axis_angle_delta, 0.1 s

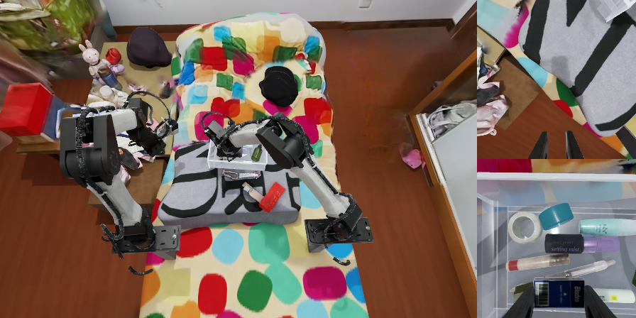R 380 35 61, 39 -2 -92, -9 -100 -1, 46. L 326 300 174, 12 -16 -98, -77 -64 1, 16. Camera -174 21 996, 48 -2 -88, -4 -100 0

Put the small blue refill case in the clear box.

right position: 0.1 -0.5 -1.1; rotation: -0.63 -0.19 -0.75 2.6; gripper: 3.5
left position: 0.0 0.0 0.0; rotation: 0.71 0.67 0.21 0.1
